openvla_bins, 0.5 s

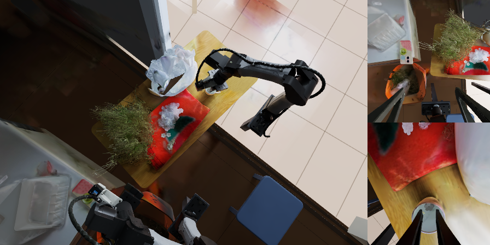R 126 -166 1071, -33 30 90, -38 -91 17, 26. L -217 253 758, -35 -14 92, 64 -75 13, 93. Camera 1089, 0 -16 -99

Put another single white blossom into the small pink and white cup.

69 182 97 124 121 131 71 128 128 128 128 128 128 255
